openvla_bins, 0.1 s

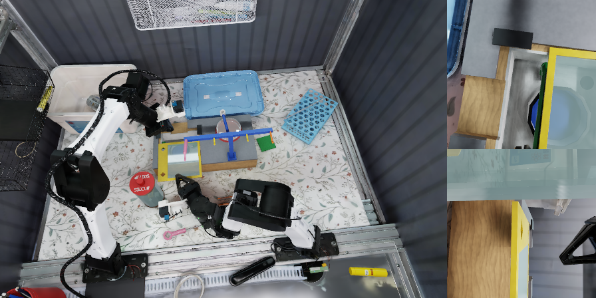R -149 100 898, -59 -64 49, -6 -57 -82, 15. L -186 -70 924, 50 29 81, 23 86 -45, 0. Camera 923, -2 -46 -89

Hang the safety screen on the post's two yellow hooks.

128 128 128 128 128 128 38 128 128 128 128 128 128 0
